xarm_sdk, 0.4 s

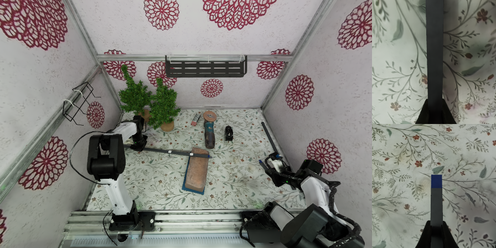R 204 -377 79, 55 22 -80, 38 -92 1, 14. L 369 335 36, 4 10 -99, 97 -23 1, 14. Camera -56 59 795, 63 0 -77, -1 -100 0
right.set_servo_cartesian([203.9, -377.1, 78.7, 179.1, -36.6, 23.1])
right.set_gripper_position(125)
left.set_servo_cartesian([369.4, 335.0, 35.6, 179.3, -5.8, 76.5])
left.set_gripper_position(126)

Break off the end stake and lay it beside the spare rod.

right.set_servo_cartesian([195.4, -425.6, 63.5, 179.7, -38.2, 10.2])
right.set_gripper_position(0)
left.set_gripper_position(0)
